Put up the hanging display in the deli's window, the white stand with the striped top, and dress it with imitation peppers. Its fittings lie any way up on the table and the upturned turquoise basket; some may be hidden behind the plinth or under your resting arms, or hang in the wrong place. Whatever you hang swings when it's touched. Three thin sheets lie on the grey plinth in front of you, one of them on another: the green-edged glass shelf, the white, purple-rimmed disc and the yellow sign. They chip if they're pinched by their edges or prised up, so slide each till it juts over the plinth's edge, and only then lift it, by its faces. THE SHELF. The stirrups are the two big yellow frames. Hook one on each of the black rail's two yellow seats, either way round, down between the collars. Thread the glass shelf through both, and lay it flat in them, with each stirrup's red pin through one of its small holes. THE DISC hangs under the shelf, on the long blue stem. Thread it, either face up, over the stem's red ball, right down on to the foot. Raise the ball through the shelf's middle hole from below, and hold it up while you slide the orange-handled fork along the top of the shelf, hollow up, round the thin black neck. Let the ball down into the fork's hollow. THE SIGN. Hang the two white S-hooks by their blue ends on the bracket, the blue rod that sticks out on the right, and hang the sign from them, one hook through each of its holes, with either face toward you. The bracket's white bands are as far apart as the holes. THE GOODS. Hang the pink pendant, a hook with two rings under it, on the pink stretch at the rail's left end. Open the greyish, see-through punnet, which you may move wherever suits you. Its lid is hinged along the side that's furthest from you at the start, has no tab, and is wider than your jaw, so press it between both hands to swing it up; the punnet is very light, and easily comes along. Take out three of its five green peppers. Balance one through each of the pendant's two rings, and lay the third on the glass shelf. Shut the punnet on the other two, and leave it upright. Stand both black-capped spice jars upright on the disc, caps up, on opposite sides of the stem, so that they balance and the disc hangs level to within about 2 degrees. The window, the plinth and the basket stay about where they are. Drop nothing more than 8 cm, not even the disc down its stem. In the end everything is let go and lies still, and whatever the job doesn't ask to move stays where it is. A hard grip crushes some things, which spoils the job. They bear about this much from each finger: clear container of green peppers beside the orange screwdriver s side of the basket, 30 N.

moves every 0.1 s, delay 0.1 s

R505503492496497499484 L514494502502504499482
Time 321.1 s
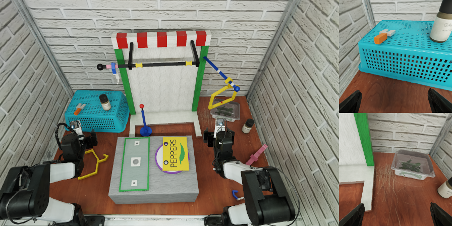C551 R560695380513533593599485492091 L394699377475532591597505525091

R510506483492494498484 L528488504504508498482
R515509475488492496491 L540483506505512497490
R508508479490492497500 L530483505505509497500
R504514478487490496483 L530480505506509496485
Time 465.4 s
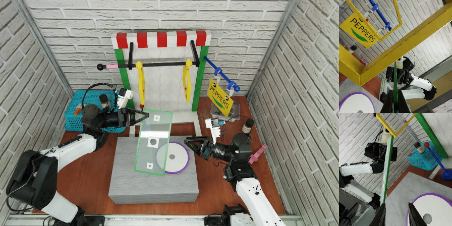C551 R513654337406501534525569568031 L483642358599487510495419442004

R483493492495496508500 L496477496503497497497
R485495494495497506500 L496479496503498497497
R487497496495498505500 L497484497503499497496
R490498497496499504500 L498493499
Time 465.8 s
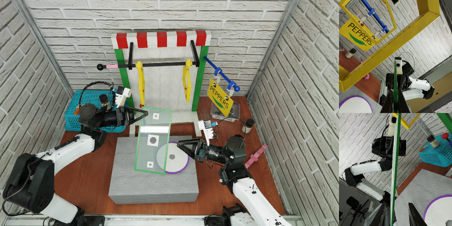C551 R507652334404496527516573566031 L482636357598484511494421439004

R491499498497500504500
R493500499497500504500
R493500499497500503500
R493500499497500503500
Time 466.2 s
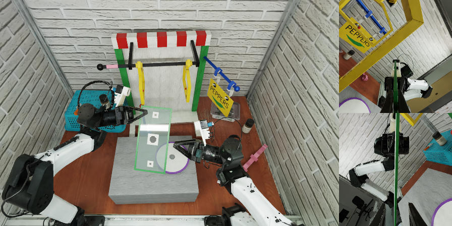C551 R504651333403494525513575565031 L482636357598484511494421439004

R494500499498500502500 L500502501
R497501500 L500503501
R499502501 L501503501
L501503501
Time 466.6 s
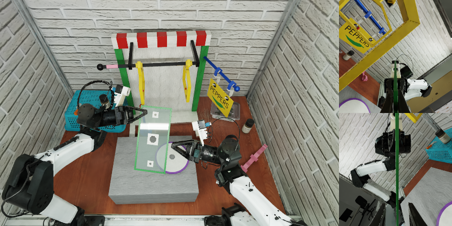C551 R503651332403493524511576564031 L482635356598483511493421439004

L501503501
R500502501 L500503501
R500502501 L500503501
R500502501 L500503501
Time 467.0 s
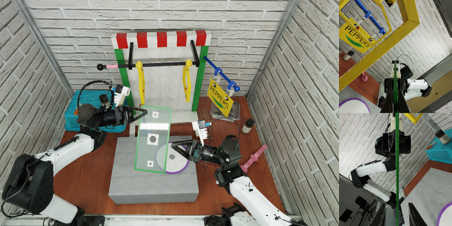C551 R502651332403493524511576564031 L482635356598483511493421439004

R500502501 L501503501
L501503501
L500503501
L500503501
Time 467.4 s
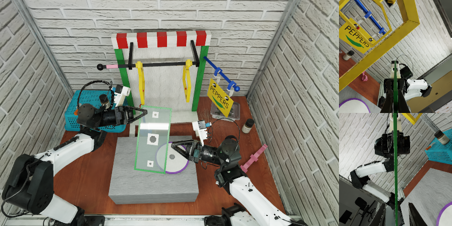C551 R502651333404493525511576563031 L482635356598483511493421439004

L500503501
L501503501
R493499501 L500503501
R488498503 L500503501
R485497504500499500500
R491494506
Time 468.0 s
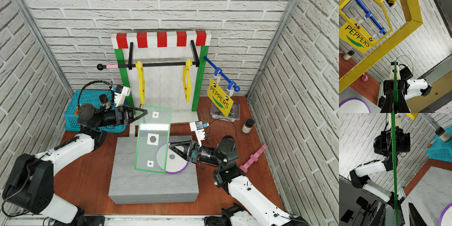C551 R500653332403494524510578562031 L482636357598483511493421439004

R493488507504501500500
R493485506505501501500
R491486505505500501500
R491489505505500500500
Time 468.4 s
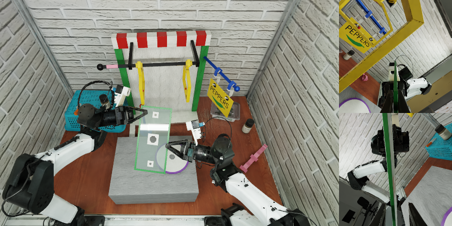C551 R497653334403495523510579560031 L482636357598483511494421439004

R492489505505500500500
R492487505506500500500
R495488504505501500500
R497490503505501500500
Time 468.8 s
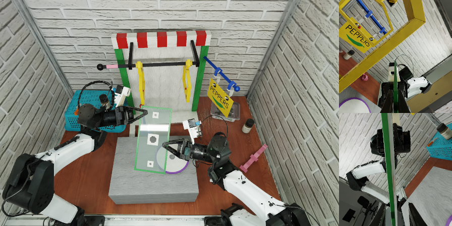C551 R494652334403495523510579561031 L482636357598483511494421439004

R499491503504501500500
R499491502504500500500
R499491502504500500500
R499491502504500500500
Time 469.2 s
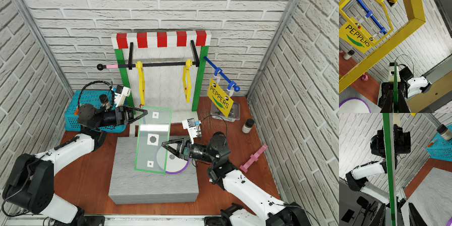C551 R494652335403495523510578561031 L482636357598483511494421439004

R500493502
R500497501
hold
R500501500499500500469
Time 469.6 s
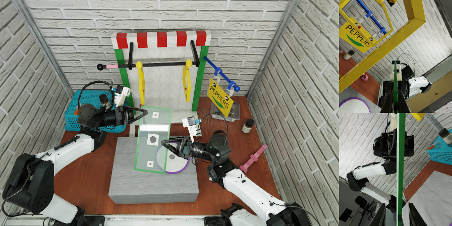C551 R494650335403494523511576564031 L482636357598483511494421439004

R500500500499500500469
R500500500500500500487
hold
hold
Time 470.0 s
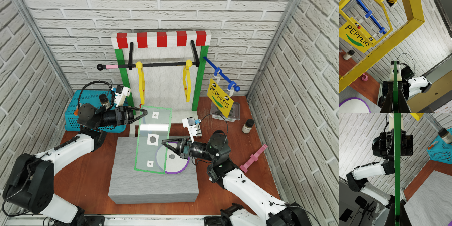C551 R494650335403494523511577563004 L482636357598483511493421439004

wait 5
L500500500500500500528
L500500500500500500528
L500500499500500501520
R501494499
R501492498503500502496 L501501498
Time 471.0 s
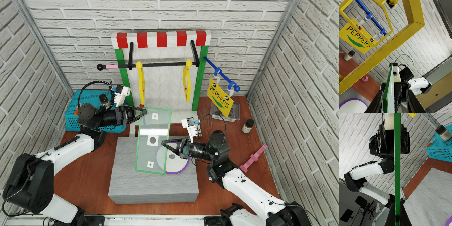C551 R494652335403497523512578561004 L482636357598483512494421440031

R501492499503500502496 L500499497
R501492499503500502496 L491500497
R501492499503500502496 L482501496
R501494499 L475503494
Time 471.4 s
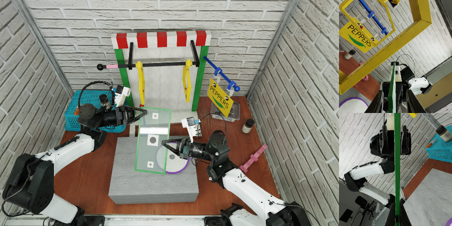C551 R494652335403496523512577563004 L481637358598484512495420440031

R501495499 L472502493
R500497499 L477498490502503499500
R500498499 L481496488503503499500
L484497488503503500500
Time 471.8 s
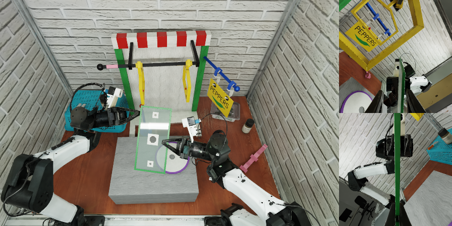C551 R494650335403494523511576564004 L473639358598484514495419441031

L486499490502503500500
L488499492502502500500
L489499492
L490502494
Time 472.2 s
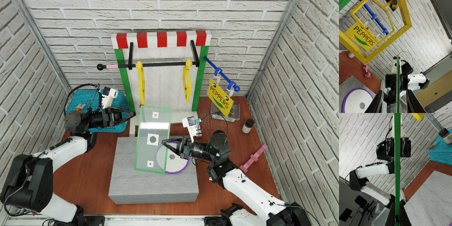C551 R494650335403494523510576564004 L469638357598483513494421439031

L490503495
L492503496
L494504497
L497505498
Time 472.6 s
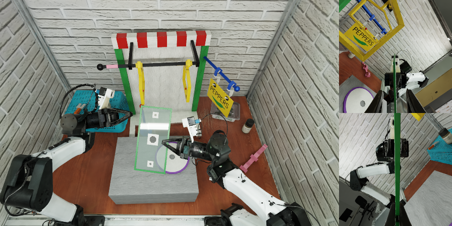C551 R494650335403494523510576564004 L467637355598483512494422438031

L498506499498501501500
L498507500497501501500
L498507501497501501500
L499506501
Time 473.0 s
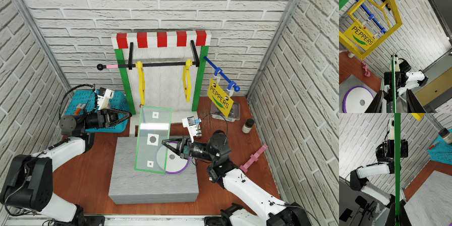C551 R494650335403494523510576564004 L466637355598483511494422438031

L500504501
L500502501
hold
hold
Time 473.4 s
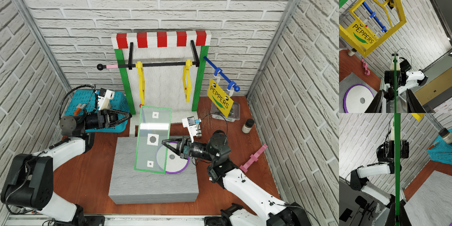C551 R494650335403494523510576564004 L466638355598484511494421439031

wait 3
R502502501501507502496 L494500504507496502500
R505503502502514504496 L487501507513492504500
R505506508502521506496 L482501510518489506500
R504508515502525506496 L481499508522488507500
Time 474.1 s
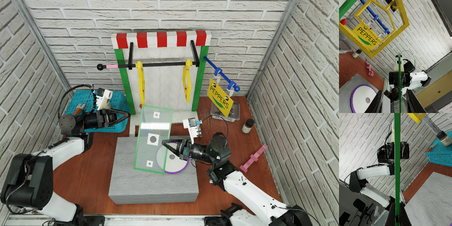C551 R494650334404492528513576564004 L463640358598485515498424435031

R502507525501528506496 L482498506524489508500
R503505531501530507496 L483500506524489509500
R502504536502531507496 L483501507523488510500
R502504538503532506496 L483501507523488510500
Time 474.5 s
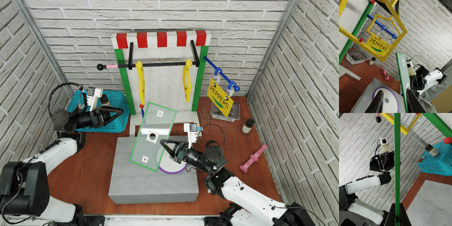C551 R492653340415488551524578558004 L456641362596488525514441421031

R501502539504532506496 L483499507524488510500
R501497538505532506496 L483498508524487510500
R499488539507531508496 L484497509524487510500
R497479540509531509496 L484494509524486511500
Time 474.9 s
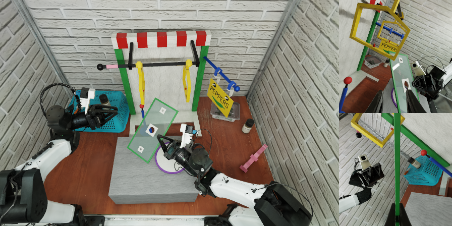C551 R489659349428491569537579549004 L451642365594491533526457414031

R497474541511531511496 L484493508524486512500
R498476540511530511496 L483492509524486512500
R501479540510529511496 L483490509525486513500
R504481539509527511496 L484489509524486513500
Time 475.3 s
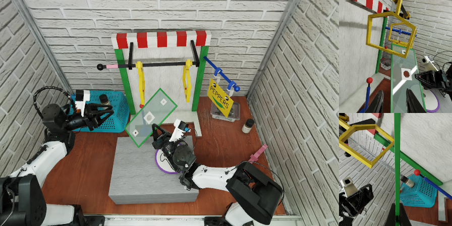C551 R483657364453482586546579541004 L445644368589493545543480412031

R507484526508519509496 L489487505519490511500
R508486522508516508496 L494486502514494507500
R507488520507513507496 L498486500510497504500
R504490520506511506496 L500486499507498503500
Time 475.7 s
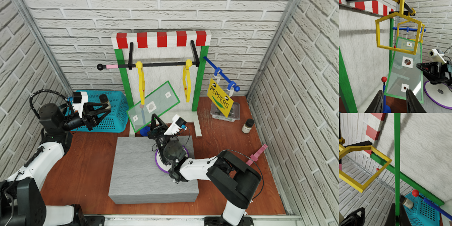C551 R484653373471474592546580537004 L442644370586494551550494414031

R503493517506509504496 L500487498506499502500
R505496515505508504496 L500486497505499502500
R505497514505506503496 L501487497505499501500
R503500509504504501496 L501490498503500501500
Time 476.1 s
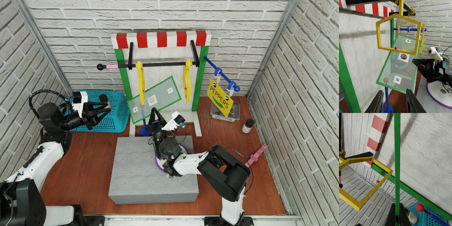C551 R485650378480468593544582537004 L442642370585494552552498414031

R503499507504503501496 L500496499
R502499507504503501496
R501498508504502501496 L501502500
R501500509504502501496 L501502500
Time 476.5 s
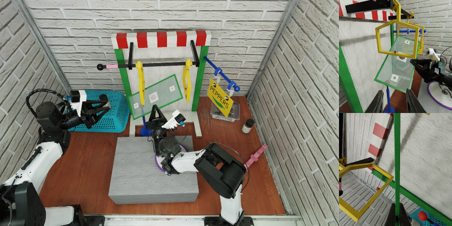C551 R485648379484465592542582539004 L442640370585493552552500414031

R501501508503502500496
R500503506503502499496
R499505503
R498506502
